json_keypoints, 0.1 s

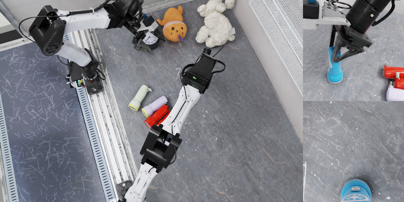R 438 100 106, 37 44 -82, 78 -63 1, 38. L 302 232 203, 52 -81 -26, -84 -55 4, 76. Camera 112 -235 1051, 10 29 -95, 94 -33 0
{"right": {"points": [393.7, 47.0, 204.7, 415.4, 117.9, 106.0, 460.5, 81.2, 106.7]}, "left": {"points": [239.4, 329.4, 234.8, 261.8, 205.6, 205.4, 341.8, 258.0, 201.4]}}

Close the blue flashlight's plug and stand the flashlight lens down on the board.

{"right": {"points": [389.9, 45.0, 188.6, 422.1, 100.6, 86.8, 437.5, 87.9, 86.6]}, "left": {"points": [241.4, 333.5, 236.0, 267.4, 210.7, 204.8, 346.7, 265.6, 203.9]}}
